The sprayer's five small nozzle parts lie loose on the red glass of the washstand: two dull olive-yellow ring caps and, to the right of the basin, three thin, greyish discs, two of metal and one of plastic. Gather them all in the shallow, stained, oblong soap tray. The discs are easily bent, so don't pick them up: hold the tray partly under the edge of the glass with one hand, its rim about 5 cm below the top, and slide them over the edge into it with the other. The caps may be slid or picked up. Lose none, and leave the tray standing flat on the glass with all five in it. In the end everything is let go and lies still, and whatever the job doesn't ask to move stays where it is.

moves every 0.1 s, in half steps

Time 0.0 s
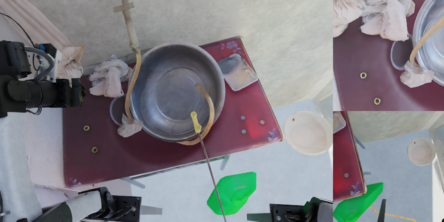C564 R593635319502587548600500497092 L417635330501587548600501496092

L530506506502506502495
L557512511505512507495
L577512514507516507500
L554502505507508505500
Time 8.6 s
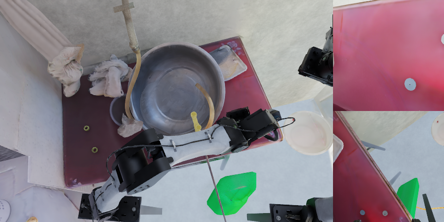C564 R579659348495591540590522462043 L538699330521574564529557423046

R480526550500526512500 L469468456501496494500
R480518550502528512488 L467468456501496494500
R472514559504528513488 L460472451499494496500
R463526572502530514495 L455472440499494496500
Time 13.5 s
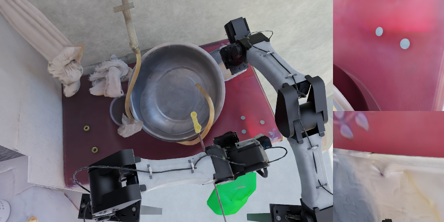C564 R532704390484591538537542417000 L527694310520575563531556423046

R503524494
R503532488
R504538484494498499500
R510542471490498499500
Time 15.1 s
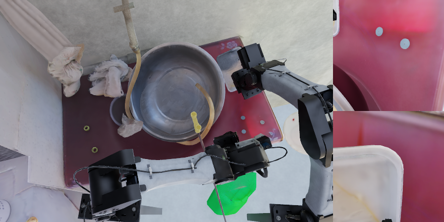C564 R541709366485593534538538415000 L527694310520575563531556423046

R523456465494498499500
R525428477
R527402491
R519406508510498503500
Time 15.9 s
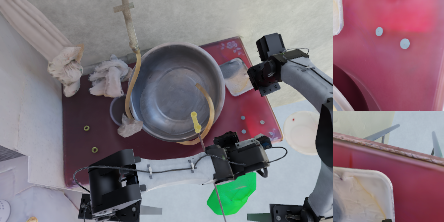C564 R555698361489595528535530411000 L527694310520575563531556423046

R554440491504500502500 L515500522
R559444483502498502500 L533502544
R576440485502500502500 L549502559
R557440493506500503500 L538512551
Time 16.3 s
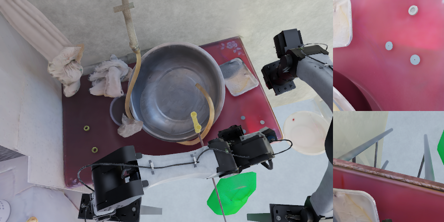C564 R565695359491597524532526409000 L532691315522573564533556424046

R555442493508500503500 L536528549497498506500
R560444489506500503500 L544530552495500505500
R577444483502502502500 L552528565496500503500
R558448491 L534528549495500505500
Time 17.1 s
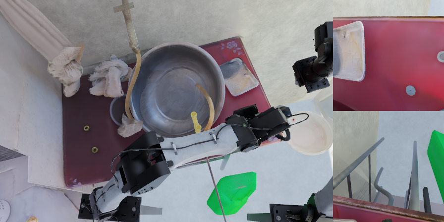C564 R586691356493598520526521406000 L544692330521574564534556425046

R545464492504498501500 L527534542497500506500
R540472489 L528532536495500505500
R542474489502498502500 L528532536
R536478488500500502500 L522534535
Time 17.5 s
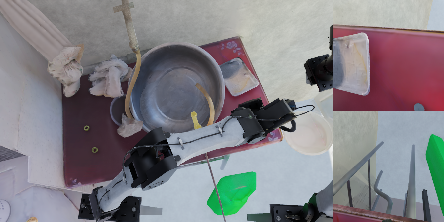C564 R594688355495598520525520405000 L548692336520574565533557425046

R525482491 L516536530
R519486492 L513536524
R519492490 L513536522
R519492490498498502500 L512536520
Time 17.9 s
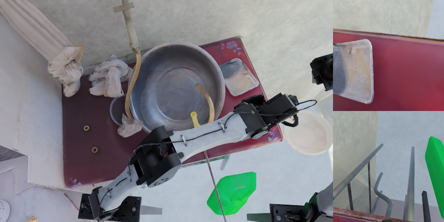C564 R598687354495598520524520405000 L550692339520574565533557425046

R517492490 L511536522
R517494492 L511536522
R513498492 L508538519
R509500491 L504538515
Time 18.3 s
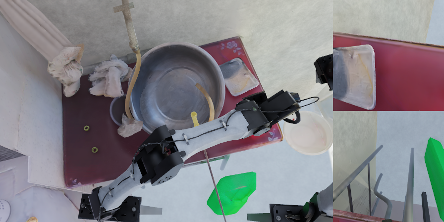C564 R600686354496598520524520405000 L551692341520574565533557425046

R505500493 L503538510
R503500492 L503536510
R503498492 L503538508
R503498492 L499534506
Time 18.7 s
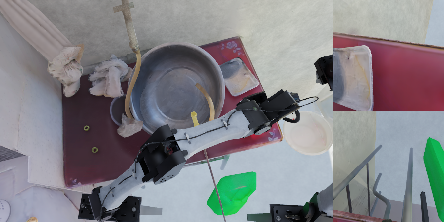C564 R600687354496598519525520405000 L552695342519575564533556424046

R503498494 L498520504
L502504502
L502494500
L502496500
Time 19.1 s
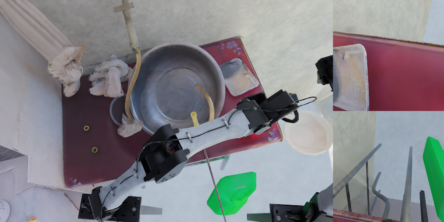C564 R600686353494598519525520405000 L552697342519575563532556424046

hold
hold
hold
L495512528
L491526553502500500500
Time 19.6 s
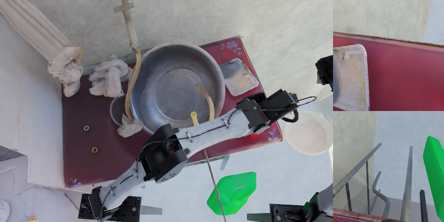C564 R600686353494598519525520405000 L552697344519575563533556424046

L491528555
L487536559
L494532550502502502500
L500526544
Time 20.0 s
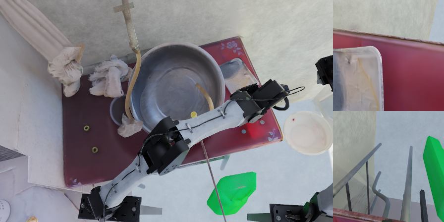C564 R600686353494598519525520405000 L549703354517575564533556424046

L499528536
L500526528
L501524520
L504520517
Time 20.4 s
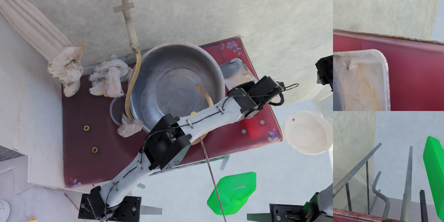C564 R600686353494598519525520405000 L548706358517575564533557424046

L504516513
L504514513
L502514514
L502518514
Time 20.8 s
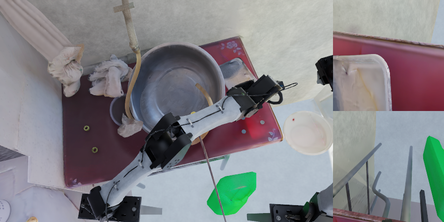C564 R600686353494598519525520405000 L548708360518575564533557424046

L500522512
L499522508
L498522504
L498522502
L498520502
L498520502
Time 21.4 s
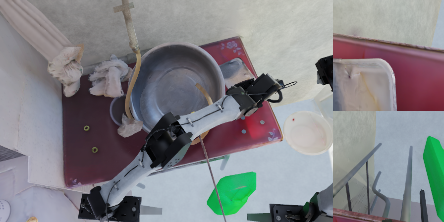C564 R600686353494598519525520405000 L549708361519574564533557425046

L498522502
L496520499
L494520499
L494520497
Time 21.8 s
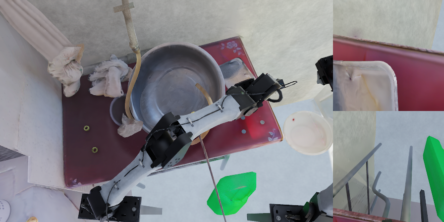C564 R600686353494598519525520405000 L549708362520574565533557425046

L494520497
L495508495499498504480
L497498492499498504480
L497494492500498502477
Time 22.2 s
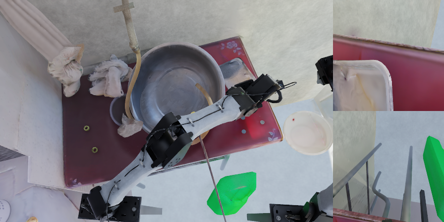C564 R600686353494598519525520405000 L549710362519574564533557424023

L499488494500498502486
L501486494500498500494
L503486492
L505488493
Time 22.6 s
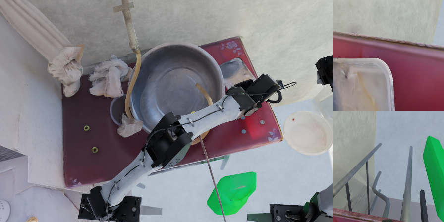C564 R600686353494598519525520405000 L548709362517575564532557425015

L505486493
L505488495501500496494
L507488495501500496494
L507488495501500496495
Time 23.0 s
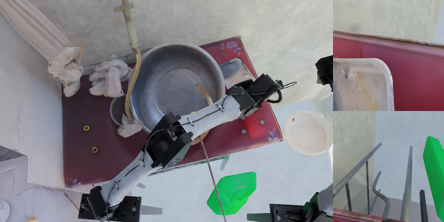C564 R600686353494598519525520405000 L548709362517575564532558425014

L505490495501500496504
L504490497
L502490498500500498490
L500492498
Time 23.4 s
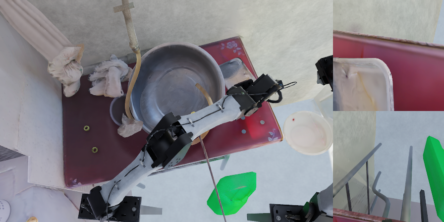C564 R600686353494598519525520405000 L548709362517574565533558425014

L500492498
L502492498
L502494498
L502488498
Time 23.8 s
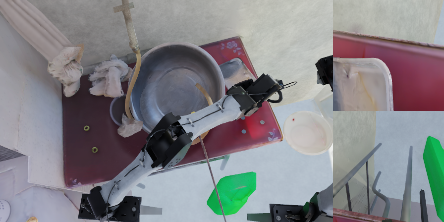C564 R600686353494598519525520405000 L548709362517574565533558425013

L500482498
L502454498
L502428498
L508434501501500494489
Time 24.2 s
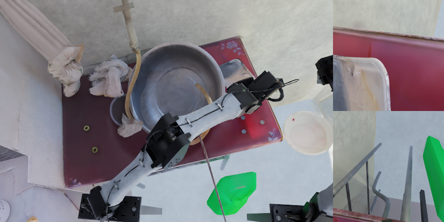C564 R600686353494598519525520405000 L547704361515576564532558425010

L512454503503500492490
L512470503503502494492
L510472503503502494492
L509472505503502494492
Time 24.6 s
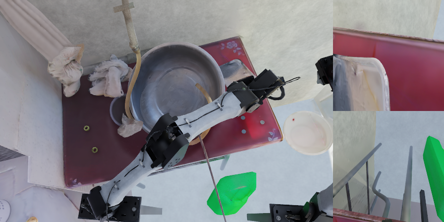C564 R600686353494598519525520405000 L547703361515576564532557424009

L509472505505502495492
L509472505505502495492
L507474505
L507476505
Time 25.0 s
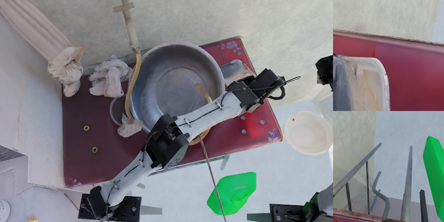C564 R600686353494598519525520405000 L548702361517576563532556424009

L503478504
L499482506
L497482506
L497486506
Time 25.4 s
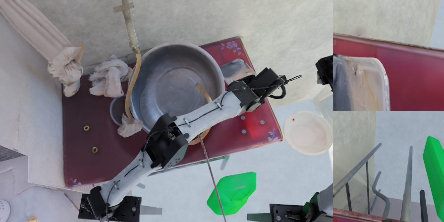C564 R600686353494598519525520405000 L549701361519575563533556424009

L496490503
L496494503
L496494503
L496500501
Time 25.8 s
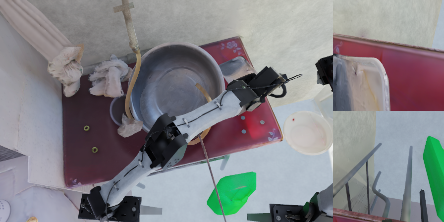C564 R600686353494598519525520405000 L549699361519574564533557425009

L496506501
L498508500
L498508500
L498508498
L498508498
L498508500
L498508500
L498508498
L498508468505508507492
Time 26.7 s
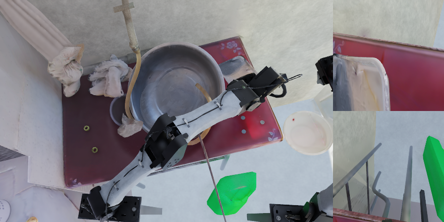C564 R600686353494598519525520405000 L548699362518574565533558425009

L496510439513518512492
L495506431512520514492
L500494419516526514492
L498490419521526513492
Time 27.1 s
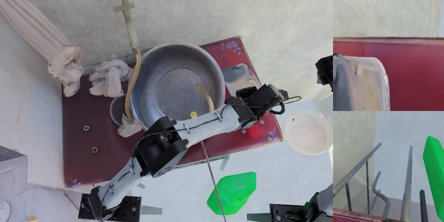C564 R600686353494598519525520405000 L548701351523569568523564427009

L489494428520524515492
L487498424516524514492
L488502420513526512492
L487502414511528509492
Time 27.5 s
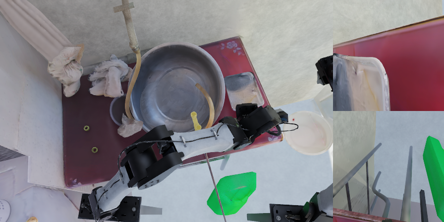C564 R600686353494598519525520405000 L547701338530564571510571431009

L489500410507530507492
L487500410503530506492
L487502410501530504492
L493502431499524504492
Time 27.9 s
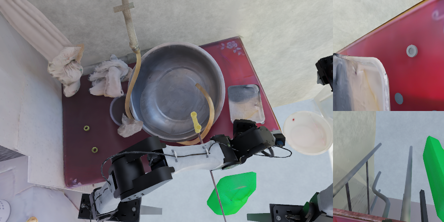C564 R600686353494598519525520405000 L544700324538562568499574433009

L495506427498526504492
L494506421496528501492
L490508406496532501492
L496506421496528501492
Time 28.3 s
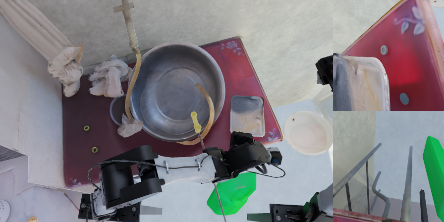C564 R600686353494598519525520405000 L542699313546562563490574434009

L496506421496530501492
L492508418496530501492
L488510406496534501492
L494508423496530501492
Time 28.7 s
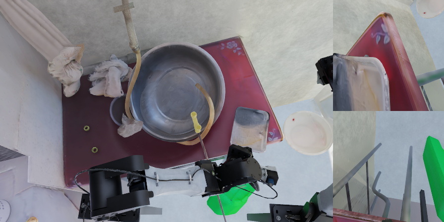C564 R600686353494598519525520405000 L540699301555562556481574436009

L494510423496530501492
L490512418496532501492
L486514403496536501492
L492512422496528503492
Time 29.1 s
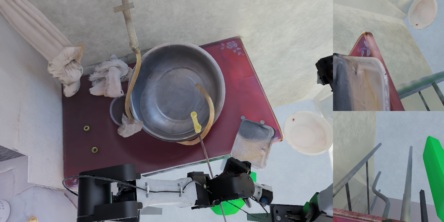C564 R600686353494598519525520405000 L539699289563562547472574439009

L491516424496530503492
L490520420496532501492
L486524416496534503492
R471504492500504500500 L486540418496534503492
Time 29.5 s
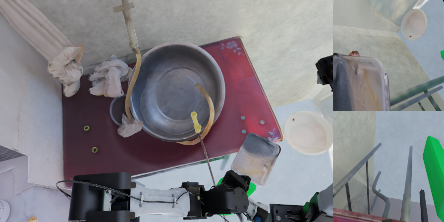C564 R600687353494598518525519405000 L537700278569562538465575444009

R441510485498506500500 L487550426496534503492
R433508486500508500500 L484556437497530506492
R423506488502506500500 L484576450497528508492
R423508486502510500500 L487594460497526510492
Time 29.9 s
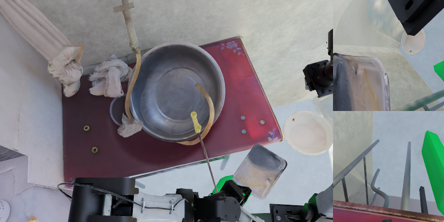C564 R590688349495598517523518404000 L537702271576557529462577448009

R431510485502510500500 L482606467498524516492
R427512485502510500500 L484614484498520518492
R426514483500512500500 L494608497496516514492
R433512486500510498500 L498598502496514514492
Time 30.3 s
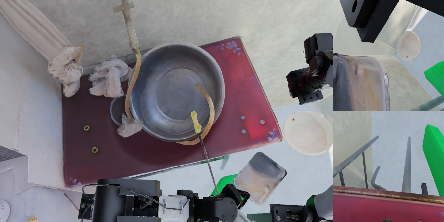C564 R578691345495598517520518404000 L537714269577559523456576452009

R431518487500512498500 L500588530496508514492
R429524485502512498500 L512568552497504510492
R441522487500512500500 L518550549495502505492
R447528487500512500500 L522536547496502503492
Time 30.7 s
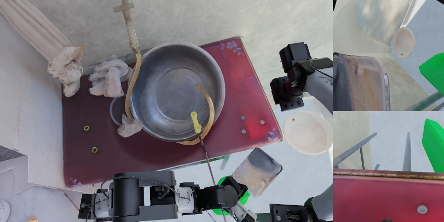C564 R567694342496599517517517403000 L539722275575562521453574452009

R455530492502510500500 L520530551498498504492
R459534489500510498500 L517530561498494504492
R469524492500506500500 L507530557499490506492
R474524497500506498500 L500532561501486506492
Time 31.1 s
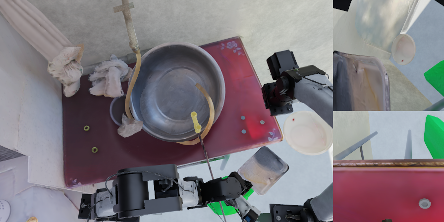C564 R561698340497598517513518402000 L542722277577562517452573452009

R478526497 L498532564501484506492
R478528495 L497532568501482506492
R480528496498502500500 L495530570503480506492
R482526498 L493530570503478506492
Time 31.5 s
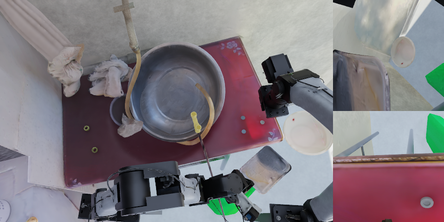C564 R559700340497598519511519402000 L544722278578562514451573452009

R482528496 L493530574503476506492
R483530494496502498500 L492530576505476509492
R483532494 L490530579505474509492
R486528496 L491526571505476505492
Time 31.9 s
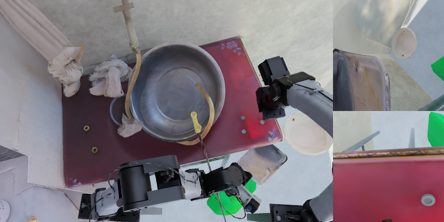C564 R557701339497598520510520402000 L543723286575563521453573450009

R492526497 L498524532501488504492
R494526497 L502524512
R494526497 L503522508
R494526497 L503522508
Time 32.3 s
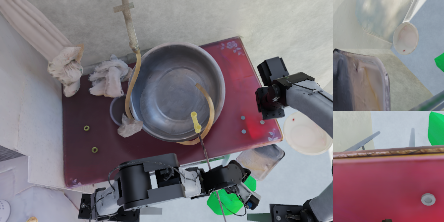C564 R557702339498598520509520402000 L543723288574563524454573450009

R494524497494498497500 L503522508
R494522497494498497500 L499522506
R496516498 L496518503
R498506500 L498510502
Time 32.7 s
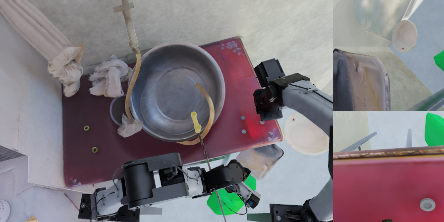C564 R556704339499598517510517402000 L543726289573564525454573449009

hold
hold
hold
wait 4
R501510496
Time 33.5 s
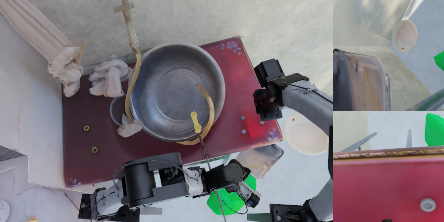C564 R556705339499598518510518402000 L543726289573564525454572449009

R503520492
R503520490
R503520492
R500516498
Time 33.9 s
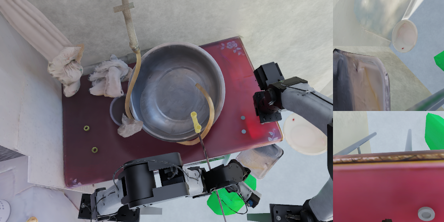C564 R556708338499598518510518402000 L543726289573564525454572449009

R500514498
R502514496
R500514498
R501516496
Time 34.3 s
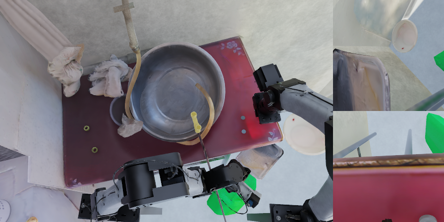C564 R556710338499598518510518402000 L543726289573564525454572449009

R502518496
R502512496
R502508498
R502506496
R502506496
R502506498
R502506496
R502506498
R502506496
R502506486
R503506474
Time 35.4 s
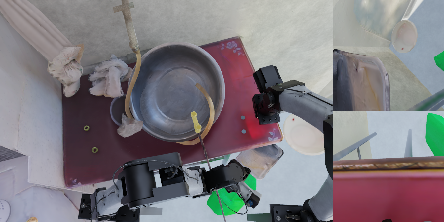C564 R556711338498598519510519402000 L543726289573564525454572449009

R505506460
R507506448
R508506435494500501500
R509506433494500501500
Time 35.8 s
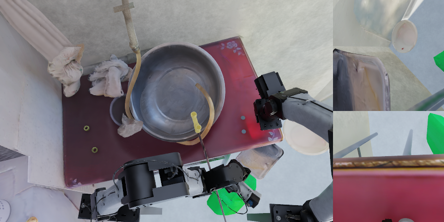C564 R557711334498598521510521403000 L543726289573564525454572449009

R509506427494500501500
R507506426494500501500
R508506424488500500500
R507508426484500500500
